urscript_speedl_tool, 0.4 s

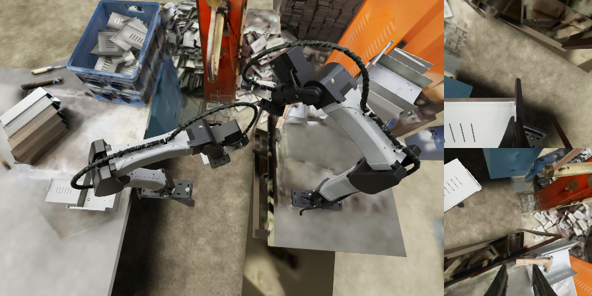R 129 552 365, -35 85 40, 30 -30 91, 29. L -1 710 226, 20 98 8, 36 0 -93, 2. Camera 854, 0 94 35, 100 0 0

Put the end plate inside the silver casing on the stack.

speedl(in_tool([0.071, -0.039, 0.061, 0.29, -0.03, -0.31]), a=5) # right
rq_move(180) # right
speedl(in_tool([0.069, 0.073, 0.019, -0.08, 0.01, 0.25]), a=5) # left
rq_move(255) # left
